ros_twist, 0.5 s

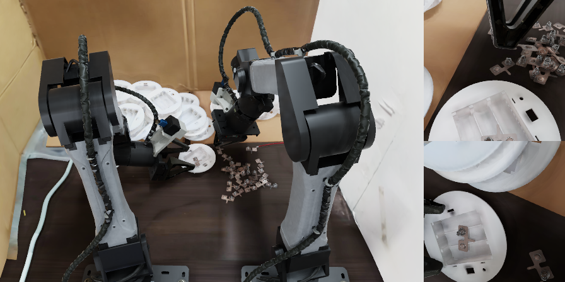R 310 -8 64, 10 43 -90, 36 -85 -37, 10. L 295 69 27, 25 -87 -42, -96 -27 -1, 55. Camera -255 -8 719, 66 2 -75, 1 -100 -1

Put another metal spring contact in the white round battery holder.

right_twist: {linear: {x: 0.001, y: 0.053, z: -0.064}, angular: {x: 0.09, y: -0.03, z: 0.03}}
right_gripper: {position: 0.005}
left_twist: {linear: {x: 0.000, y: 0.000, z: 0.000}, angular: {x: 0.00, y: 0.00, z: 0.00}}
left_gripper: {position: 0.055}
